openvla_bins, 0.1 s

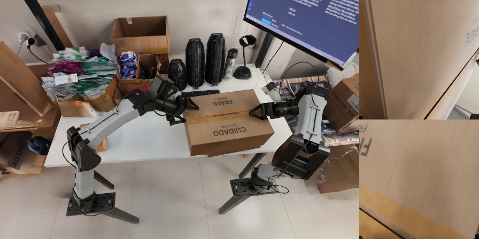R 338 -31 797, -63 9 77, 76 -10 64, 92. L 43 -23 779, 81 26 53, 58 -55 -60, 92. Camera 907, -3 -55 -83

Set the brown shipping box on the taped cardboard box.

133 127 129 130 130 131 255 133 127 128 131 128 128 255
